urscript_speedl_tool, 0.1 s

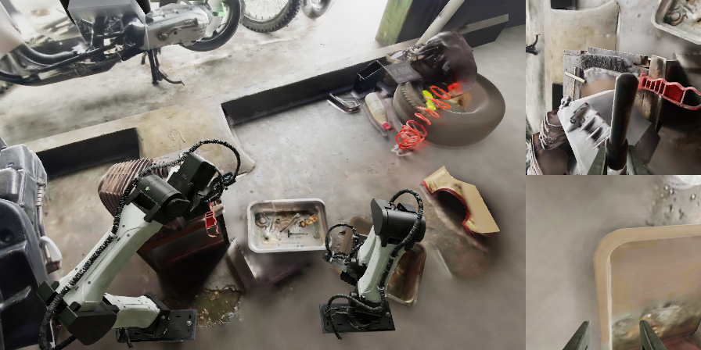R 327 1106 329, 12 97 23, 44 -26 86, 37. L -175 679 404, -5 81 59, 43 55 -72, 15. Camera 865, 0 83 56, 100 0 0

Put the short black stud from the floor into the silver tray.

speedl(in_tool([0.000, 0.000, 0.000, 0.00, 0.00, 0.00]), a=5) # right
rq_move(152) # right
speedl(in_tool([0.080, 0.112, 0.062, -0.05, 0.00, 0.21]), a=5) # left
rq_move(255) # left
